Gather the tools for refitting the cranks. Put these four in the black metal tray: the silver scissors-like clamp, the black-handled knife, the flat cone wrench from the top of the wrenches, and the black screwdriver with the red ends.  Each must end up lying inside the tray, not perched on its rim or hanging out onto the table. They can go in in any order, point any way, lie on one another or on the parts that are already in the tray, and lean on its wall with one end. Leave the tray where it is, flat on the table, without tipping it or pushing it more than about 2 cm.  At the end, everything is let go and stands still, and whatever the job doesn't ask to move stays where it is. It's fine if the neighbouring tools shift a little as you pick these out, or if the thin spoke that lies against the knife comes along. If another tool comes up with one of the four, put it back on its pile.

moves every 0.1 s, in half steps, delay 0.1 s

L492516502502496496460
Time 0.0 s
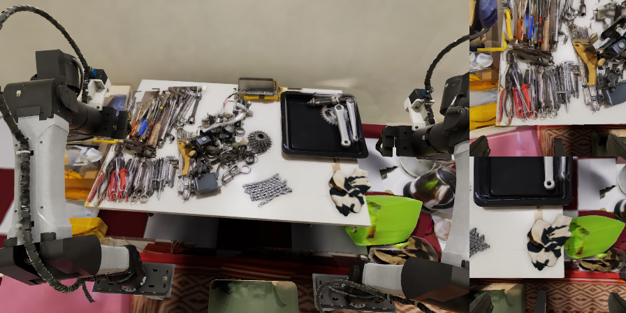C557 R595634344503589545600500492093 L423632359503588548600500494093

L484532505504492494460
L472554509509486488460
L465558516517484485463
L457572526525478479472
L450584535533474478489
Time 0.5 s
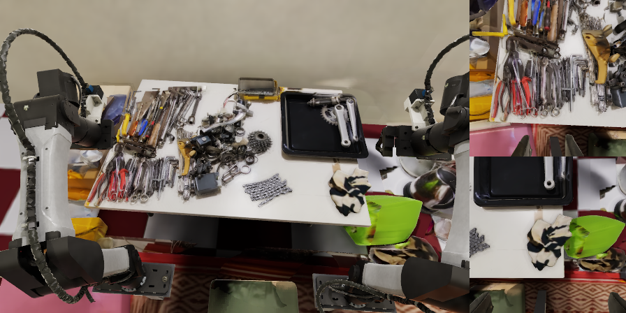C557 R595634344503589545600500492093 L417645357503589545600495502024

L442598545537470476500
L435602553543466476500
L439596557545470480500
L445588559547474486500
L457570558542482492500
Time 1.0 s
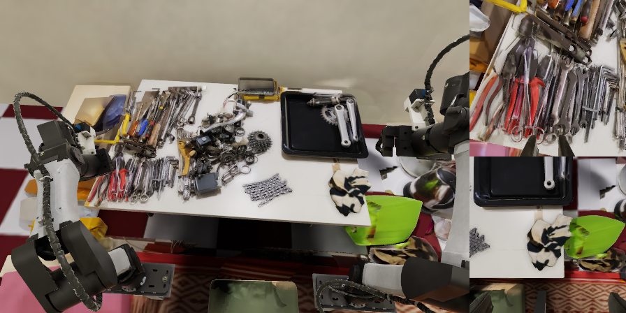C557 R595634344503589545600500492093 L406674357505584553594479525019

L463564554538486496500
L471552549532492500500
L478544541528494501500
L484524537524498503500
L486516533520500503500
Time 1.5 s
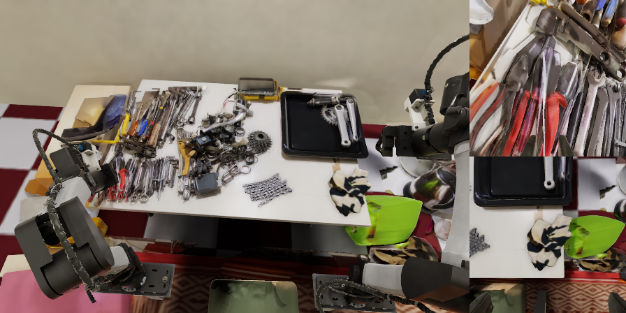C557 R595634344503589545600500492093 L402693360503578562591472531018

L489500527518500503500
L491492522514500503500
L495486516512500501500
L497488512508502500500
L499490510506502498500
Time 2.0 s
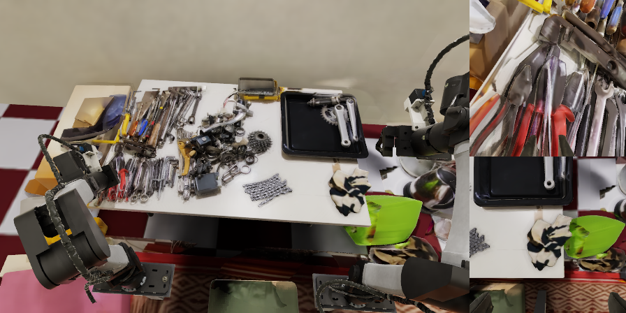C557 R595634344503589545600500492093 L400695363501575566591472530018

L500492508506502498500
L500492508
L500494506
L500498504
hold
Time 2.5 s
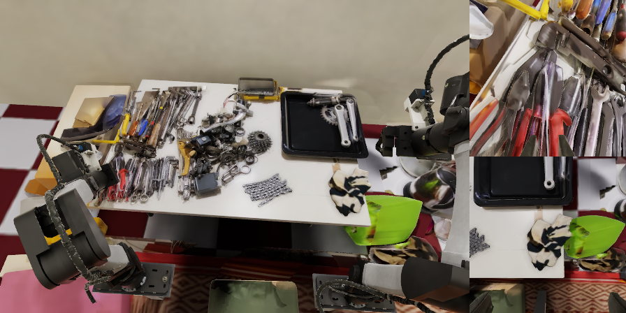C557 R595634344503589545600500492093 L400694364502573568591471529018

hold
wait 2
L498504498
L496510496500504500500
L496512494
L500516494
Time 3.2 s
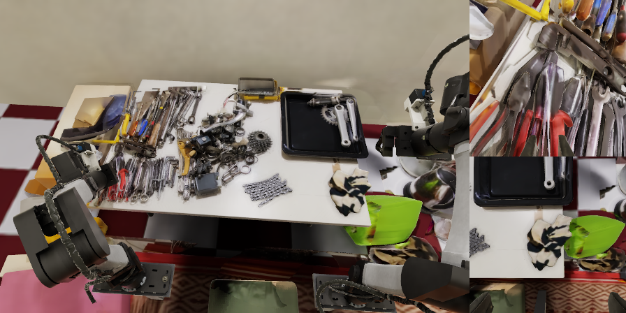C557 R595634344503589545600500492093 L400694364503573569591470529018

L508518496500506502500
L510520497500506502500
L510520497
L510518499
L508518500
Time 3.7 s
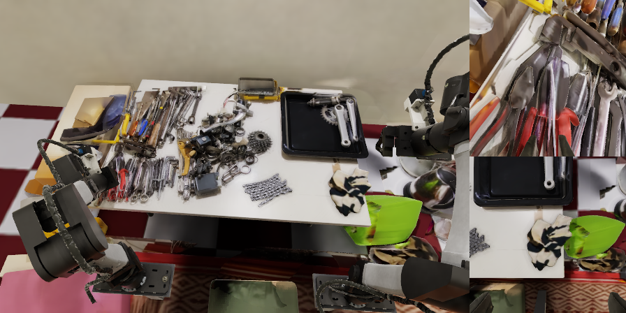C557 R595634344503589545600500492093 L400697363503573569591469528018

L508518498
L508518496
L508516494
L508516494
L508516492
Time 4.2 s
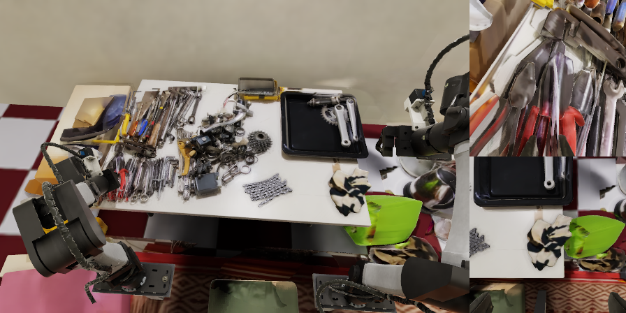C557 R595634344503589545600500492093 L400700363503572569591469528018

L509520490
L511522487
L511526485494504500500
L513530481492502500500
L513534479492502500500
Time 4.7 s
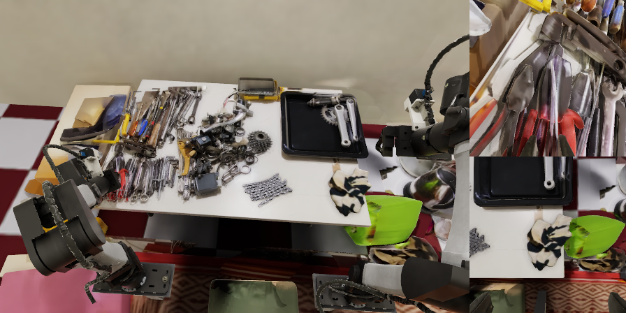C557 R595634344503589545600500492093 L400700364503570571591469526018

L500500500500500500500
L500500500500500500500
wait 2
L502506496
L502510494
L504510494498500500482
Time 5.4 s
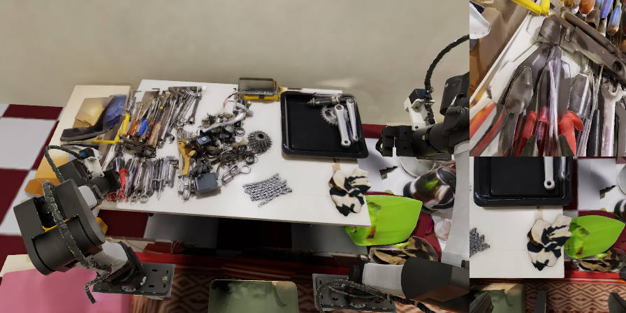C557 R595634344503589545600500492093 L400700364503569573592470525018

L504510494498500500482
L503512490496500500494
L505512490
L503512490
L503512490
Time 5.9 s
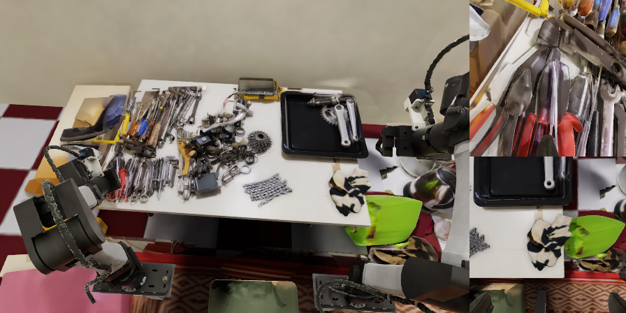C557 R595634344503589545600500492093 L400699364503568573592469525000

L505498490
L504486492
L504456492
L502428494
L496432502
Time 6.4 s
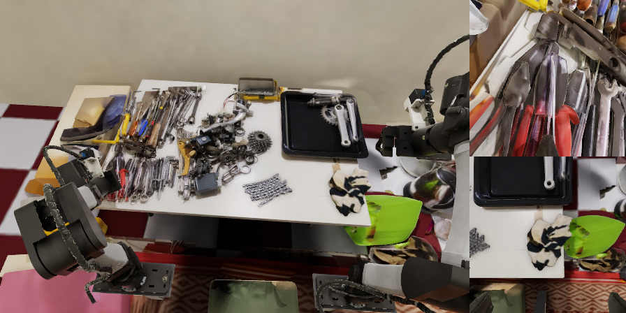C557 R595634344503589545600500492093 L401698363504569572591469526000

L496454502
L500488496
L502498494
L498492500
L496488504
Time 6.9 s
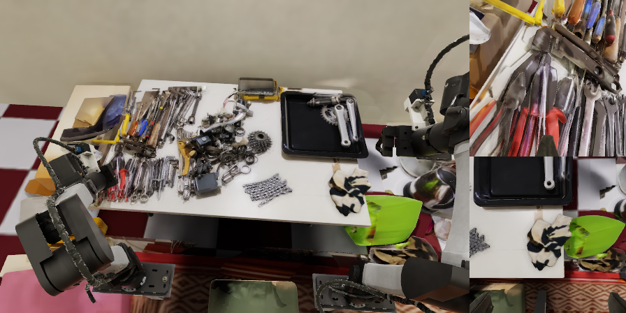C557 R595634344503589545600500492093 L401692363504570572591468526000

L496486506
L494486506
L494488506
L496492504
L498496502
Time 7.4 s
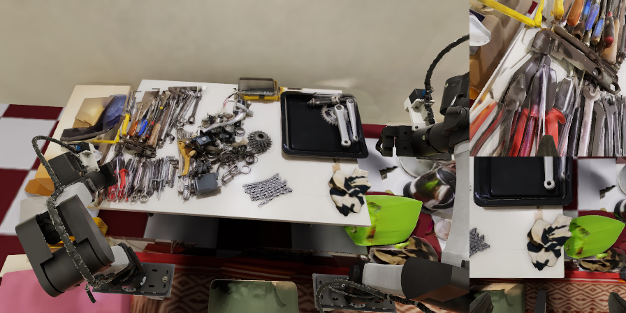C557 R595634344503589545600500492093 L401691363504570572592469525000

hold
hold
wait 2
L500510496498502500518
L498522492494506498518
L499528488492508498513
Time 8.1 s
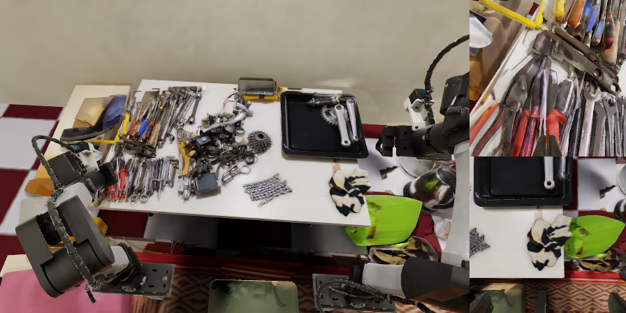C557 R595634344503589545600500492093 L400691363503569572592470525010

L503534486490508495500
L509528490492508496500
L510520495494508496500
L510514495496506494500
L510512497498504494500
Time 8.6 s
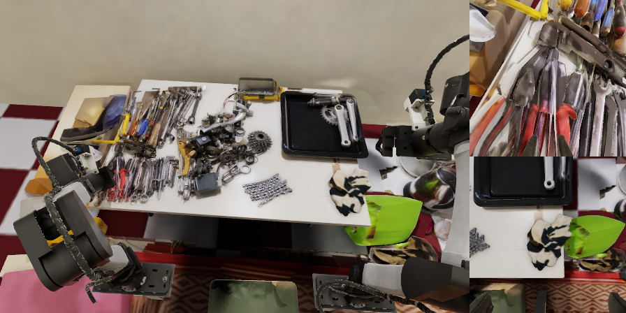C557 R595634344503589545600500492093 L399694362503572569593472524017

L510512497498504494500
L510512497498504494500
L508510496498502494500
L506508496
L504506498
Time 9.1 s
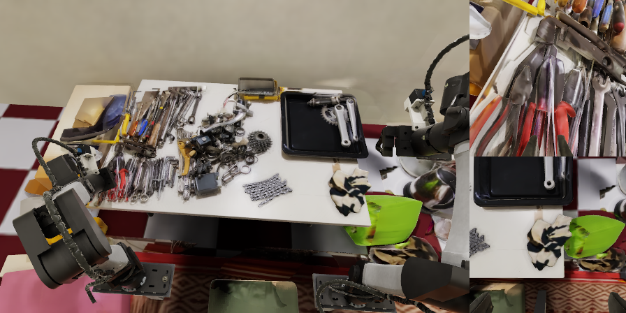C557 R595634344503589545600500492093 L400694362506572569593471523017

L504504498
L502504496
L502502498
L502502498
L502502498
L502504498
L502502498
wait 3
L502506498
L504510496
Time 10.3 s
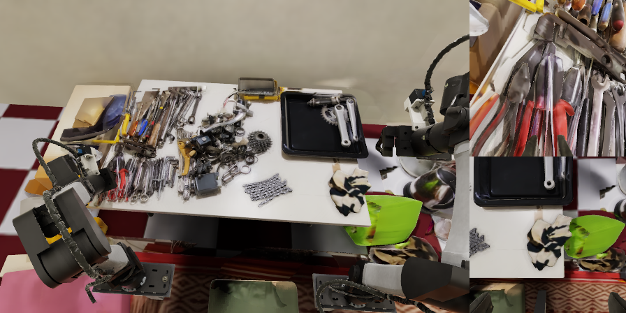C557 R595634344503589545600500492093 L400695361507572569592470523017

L506514496
L504512500
L500506504
L500506508
L499508510
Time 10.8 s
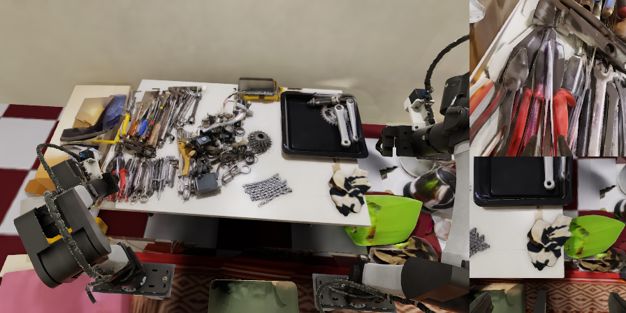C557 R595634344503589545600500492093 L402698359507573568592469524017

L500510508
L498510506
L496510504
L496510504
L496510502
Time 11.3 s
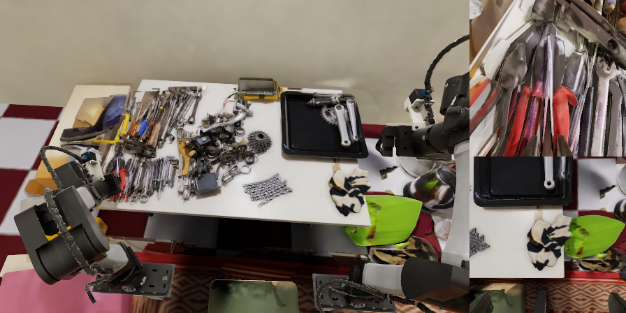C557 R595634344503589545600500492093 L403700359508573568592468524017

L496510502
L496512498
L498516496
L500500500500500500500
hold
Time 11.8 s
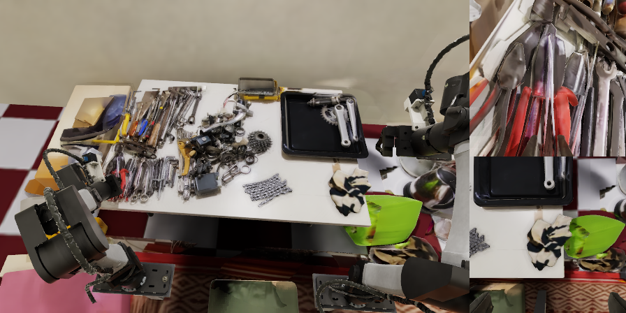C557 R595634344503589545600500492093 L403701359507571570592469522017

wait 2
L500504496
L500508494
L500508494
L502508494
L502508494
L502508494
L502508494
L502508494
L502508494
L502508494
L502508496
L500506496
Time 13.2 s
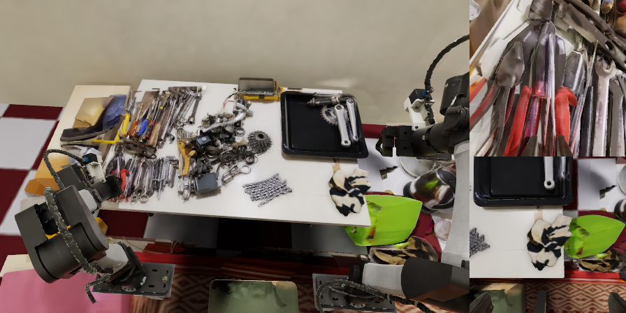C557 R595634344503589545600500492093 L403701359507571570592468522017

L500506498
L498506498
L498504498
L498504498
L498504498
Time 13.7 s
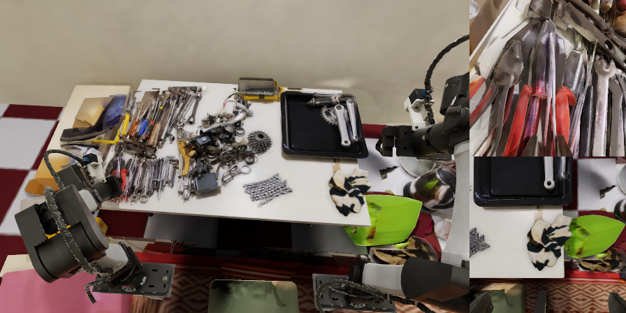C557 R595634344503589545600500492093 L403701359508571570592468522017

L498504498
L498504498500500502483
L500502498500500500483
L496504496498498502489
L496504496498498502489
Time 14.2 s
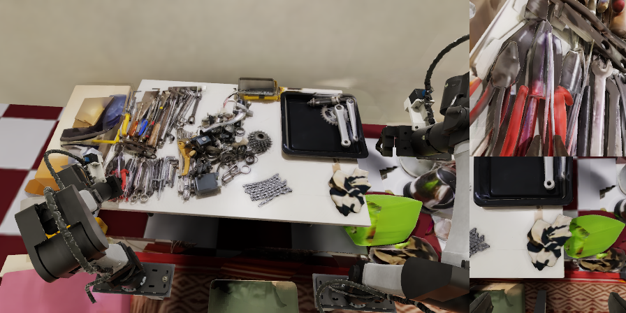C557 R595634344503589545600500492093 L404701359509570571592468521012

L496504496498498502489
L496492496
L496478496
L496450496
L496422500
L496424508
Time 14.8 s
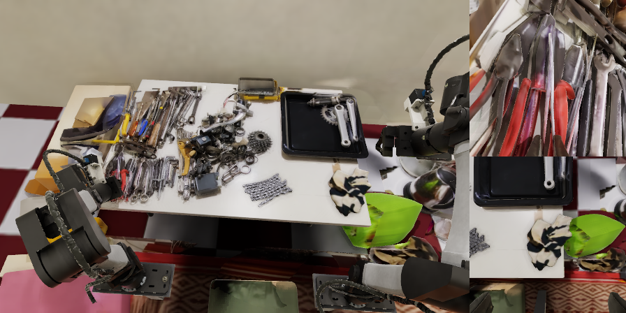C557 R595634344503589545600500492093 L404700357508573568592469523012

L495436516508502502490
L499462514508502500490
L499468514508502500490
L495464520512502503490
L493460524514502505490
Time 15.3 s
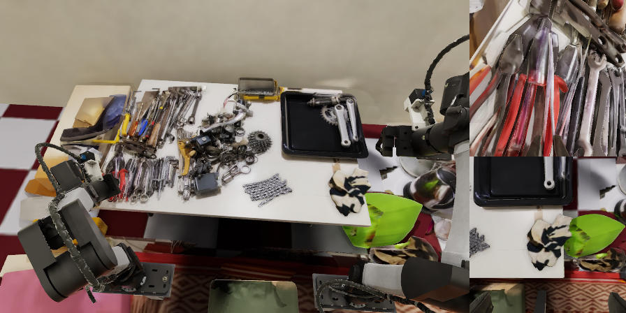C557 R595634344503589545600500492093 L404697356508576565592469525012

L493460524516502505490
L495468520514502503490
L499480514510502501490
L501490510506502498490
L500492508
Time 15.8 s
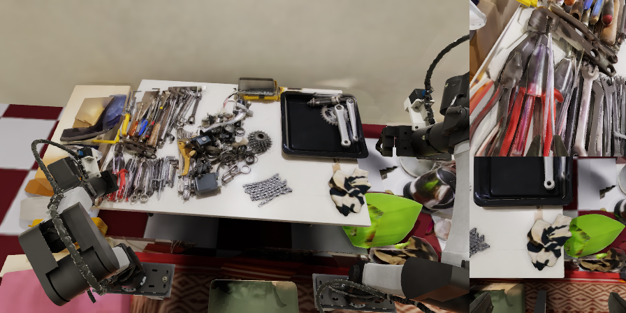C557 R595634344503589545600500492093 L403693358507572569592469523012

L500496504
hold
hold
hold
hold
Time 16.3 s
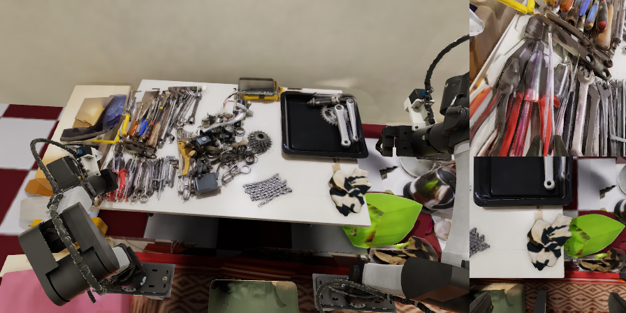C557 R595634344503589545600500492093 L403691359507571570592469522012

hold
L500504498
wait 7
L508488500500502500490
L516474503500504502490
L532448508500506502490
L543424512502510504490
L567414519504514506490
L585418518500516508490
L617444518498520508490
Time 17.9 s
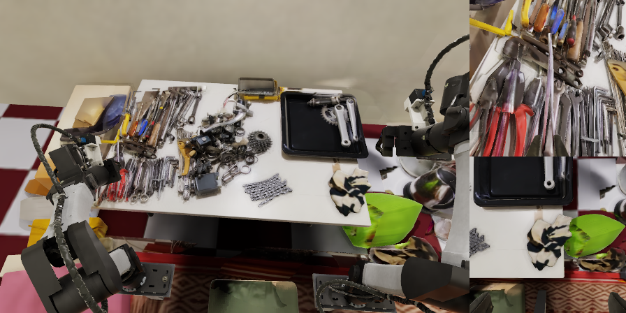C557 R595634344503589545600500492093 L411679363511568572595470513012

L633460523500520508490
L641480525501520510490
L636486533505518510490
L632480545513516513490
L631474557519514511490
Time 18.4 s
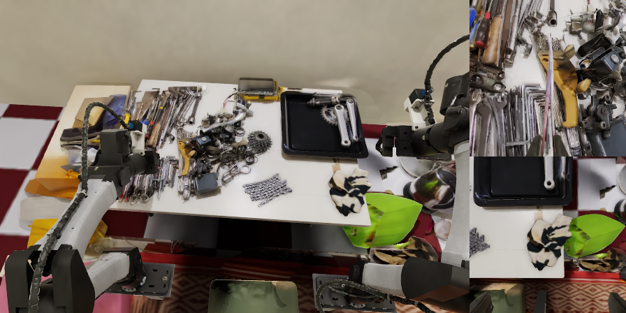C557 R595634344503589545600500492093 L443675367526569567596474490012

L635468561524516509490
L637464565526516507490
L641462565528518505490
L645464566528520505490
L647466564528522503490
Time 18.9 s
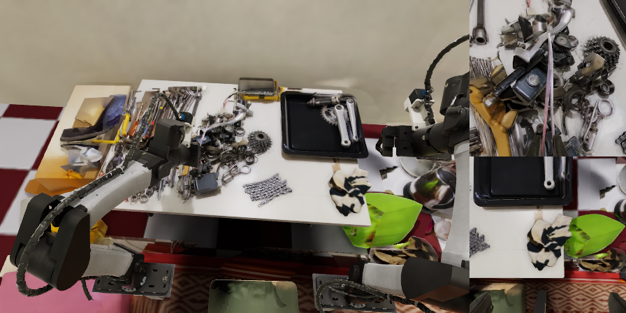C557 R595634344503589545600500492093 L474675375536567565593481468012

L651468562528522503490
L653470558528524501490
L657472556528528501490
L657474554528530501490
L660478552528530501490
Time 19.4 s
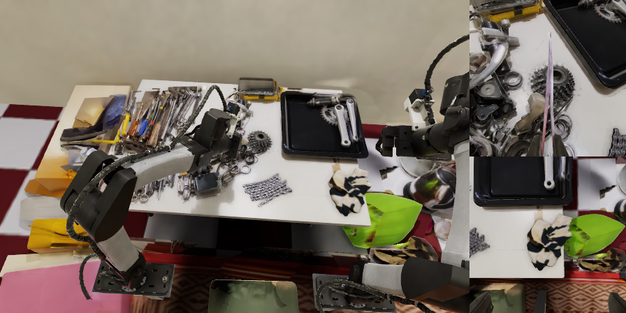C557 R595634344503589545600500492093 L506674385548561563585486449012

L662480548526532501490
L664484545524534499490
L660486540524536499490
L656492536522536499490
L645506530518534501490
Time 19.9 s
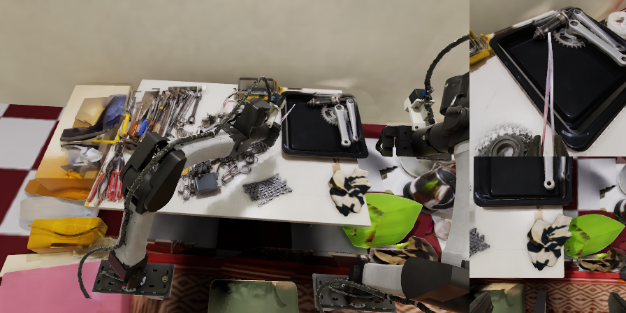C557 R595634344503589545600500492093 L538673396561552560573492432012

L633520527514530503490
L609546524508524506490
L591566525504518508490
L565582517499512512490
L551588513497508512490
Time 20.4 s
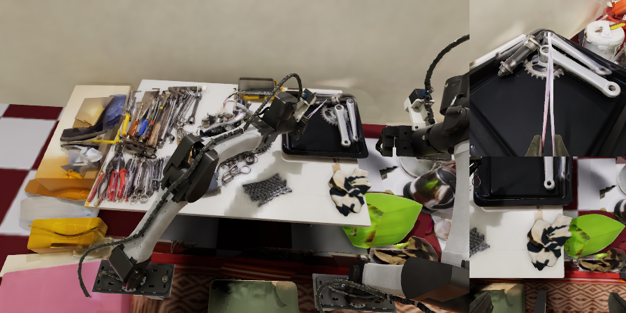C557 R595634344503589545600500492093 L561678406571546554562497422012

L534584502495506514490
L528576497495506512490
L520562493495504512490
L518554491497504510490
L517542489500504508490
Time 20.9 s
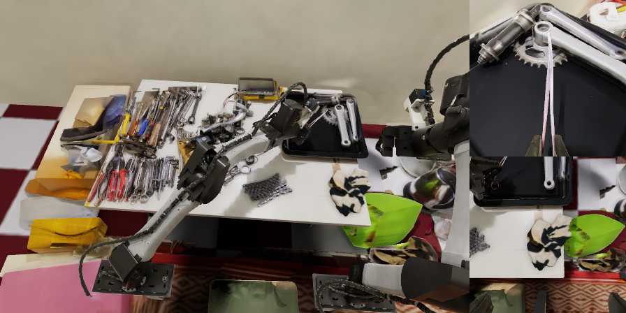C557 R595634344503589545600500492093 L566692409569551551561497421012

L515536489500504506490
L513524489502504506514
L513514489502504504513
L513508489502502504511
L513508489
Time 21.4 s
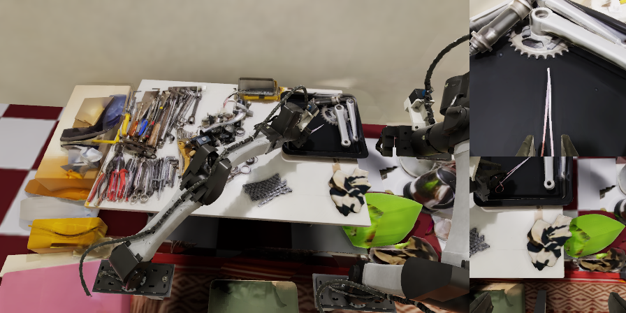C557 R595634344503589545600500492093 L567696409568553550560497420023

L511512489
L509518488
L507520490
L502516494
L498506500
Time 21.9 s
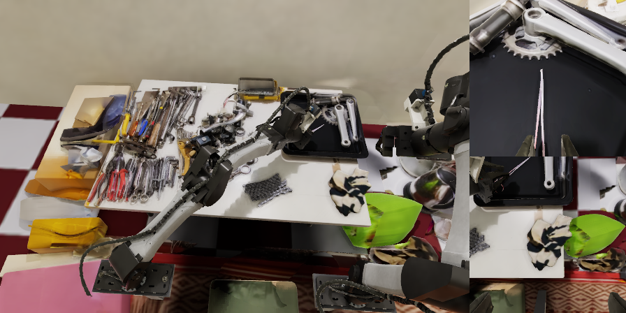C557 R595634344503589545600500492093 L569697407569554549559498419023

L498498504
L498494506
L498494504
L498494504
L498496504
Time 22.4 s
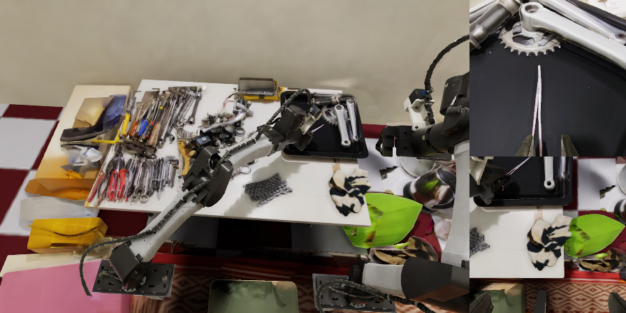C557 R595634344503589545600500492093 L569698407568554549559498419023

L498496502
L500496502
L500496502
L500496502
L500496502
L500496502
L500496502
L500496502
L500496500
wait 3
L496482498
L490466493502500498500
L479438487
L473400483504500494500
L453368476506496492500
L435352473509492490500
L402370465504484494500
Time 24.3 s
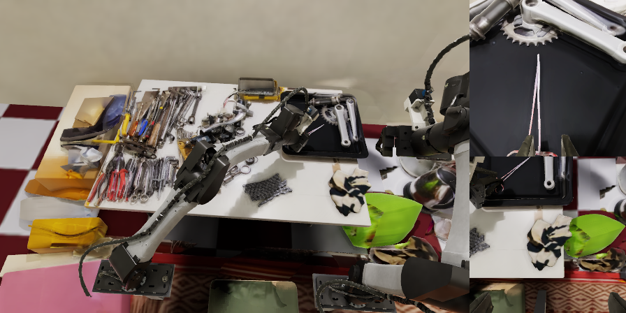C557 R595634344503589545600500492093 L562693401566558548559498420023

L376392466502478498500
L354428462498470504500
L346454462494466506500
L344468460492466508489
L344474458492466508489
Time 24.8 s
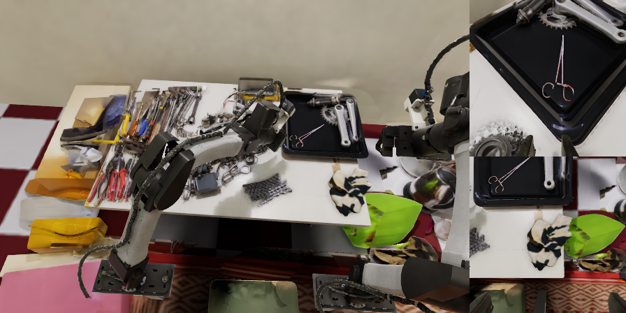C557 R595634344503589545600500492093 L536679392557562554570499428021

L342474456490464507494
L338480452488464509500
L336486447484464509500
L335496443481464511500
L333504439479464511500
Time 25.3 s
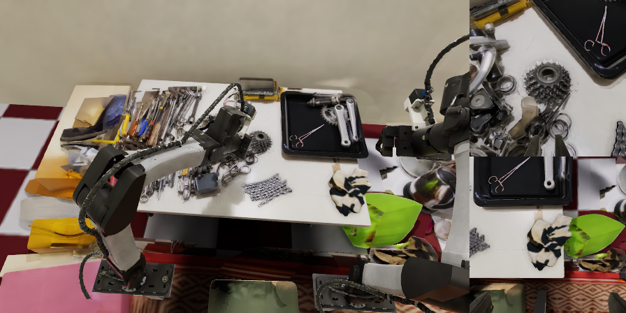C557 R595634344503589545600500492093 L505674383541568561583500444013

L331510435477466513500
L331514431475466513500
L331516429475466513500
L334520425473468511500
L336524421471468511500
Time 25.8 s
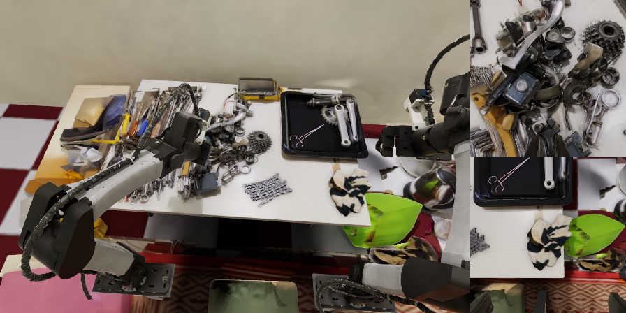C557 R595634344503589545600500492093 L473672373524575562594500465013

L338528420470472508500
L344530416468474508500
L352542414466478506500
L360550415466482504500
L382572424468488500500
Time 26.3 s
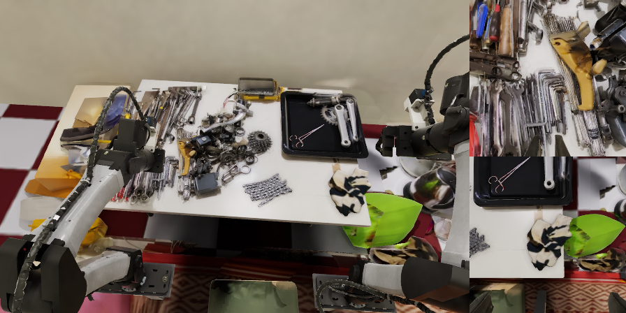C557 R595634344503589545600500492093 L437674363504582557600501491013

L401584435472494499500
L432590452478502497500
L450588469484506497500
L469578486492508496500
L476566497496508496500
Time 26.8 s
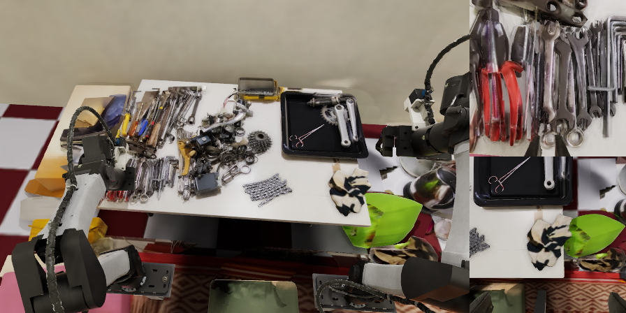C557 R595634344503589545600500492093 L416689353498590544600502502013

L486548501500508496500
L490538503502506498500
L500522502502506498500
L504514498500504496500
L508508496500504496500
